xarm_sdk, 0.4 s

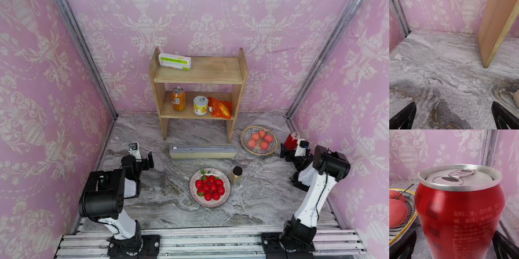R 459 -476 40, 100 1 -8, 1 -100 -2, 94. L 385 333 82, 93 3 -36, 5 -100 5, 94. Camera -135 73 885, 65 -1 -76, -2 -100 0
right.set_servo_cartesian([458.6, -475.6, 40.4, -165.8, -85.5, -13.5])
right.set_gripper_position(850)
left.set_servo_cartesian([384.7, 333.4, 81.5, 172.5, -68.6, 9.6])
left.set_gripper_position(850)

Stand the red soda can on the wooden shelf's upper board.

right.set_servo_cartesian([469.7, -479.8, 43.3, -170.2, -86.7, -10.1])
